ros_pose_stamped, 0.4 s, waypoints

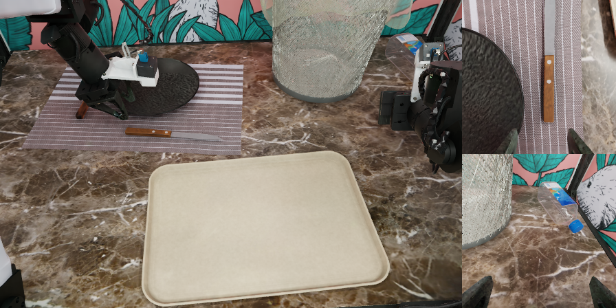R 387 -344 94, 88 -26 -40, -22 -96 15, 91. L 426 210 74, 3 -36 -93, -98 15 -9, 44. Camera -129 32 551, 66 -3 -75, -6 -100 -1
right_pose: {position: {x: 0.3870, y: -0.3439, z: 0.0943}, orientation: {x: 0.834, y: -0.053, z: 0.535, w: 0.123}}
right_gripper: {position: 0.0906}
left_pose: {position: {x: 0.4263, y: 0.2104, z: 0.0743}, orientation: {x: 0.635, y: -0.751, z: 0.147, w: 0.105}}
left_gripper: {position: 0.0440}

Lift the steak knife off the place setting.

right_pose: {position: {x: 0.3870, y: -0.3439, z: 0.0943}, orientation: {x: 0.834, y: -0.054, z: 0.535, w: 0.123}}
left_pose: {position: {x: 0.4219, y: 0.2030, z: 0.0478}, orientation: {x: 0.643, y: -0.749, z: 0.110, w: 0.113}}
left_gripper: {position: 0.0298}
